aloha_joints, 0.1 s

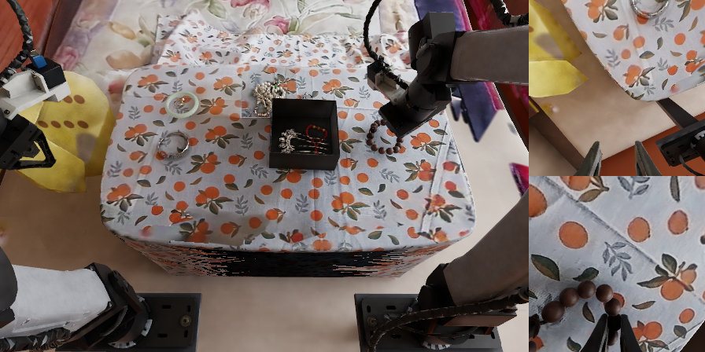R joints -1 103 60 -32 4 -33, 364 -246 31, 26 -7 -96, 50 -85 20, 13. L joints 36 80 70 -76 9 66, 210 351 163, 13 -9 -99, -50 -86 1, 32. Camera -34 23 565, 47 0 -88, 0 -100 0
[0.630, 1.398, 1.215, -1.329, 0.151, 1.152, 0.34, -0.012, 1.798, 1.055, -0.563, 0.063, -0.573, 0.14]

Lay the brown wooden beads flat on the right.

[0.630, 1.398, 1.215, -1.329, 0.151, 1.152, 0.33, -0.022, 1.743, 1.016, -0.488, 0.079, -0.606, 0.07]
